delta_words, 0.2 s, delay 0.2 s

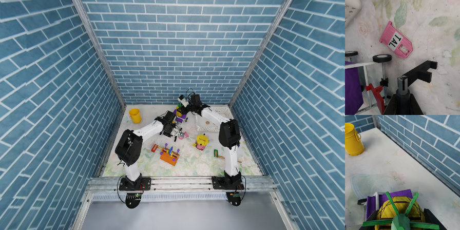R 72 684 668, -66 54 52, 62 0 79, 60. L 16 763 477, 34 89 28, -42 42 -81, 16. Camera 864, 1 76 65, 100 -1 0

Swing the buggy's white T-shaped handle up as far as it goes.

R right 7 up 2 tipnear 1 cw 2 tipright 1 close 12 L right 3 up 4 away 5 tipaway 2 tipright 1 close 16
